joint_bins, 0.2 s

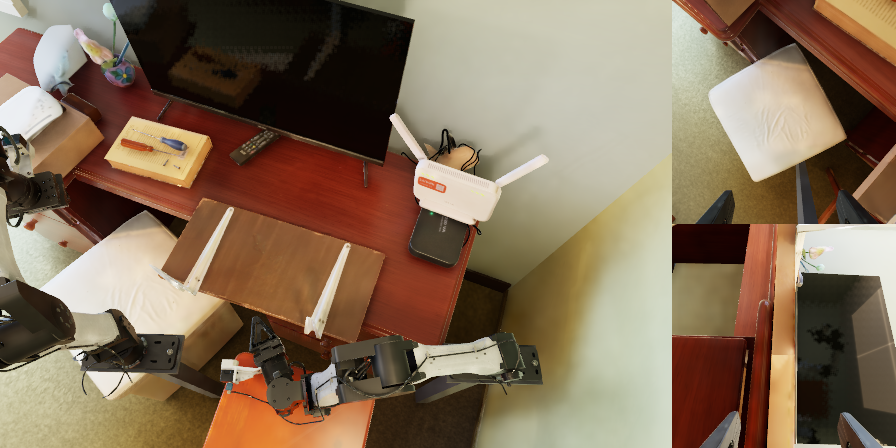R joints 100 156 82 74 75 -92, 68 127 15, 90 43 0, -1 2 100, 62. L joints 30 75 79 -71 1 10, 250 543 236, 34 19 -92, 35 -93 -6, 66. Camera -163 -42 962, 47 0 -88, 3 -100 1

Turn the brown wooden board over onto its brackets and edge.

127 128 128 128 127 128 167 128 127 128 129 128 127 177
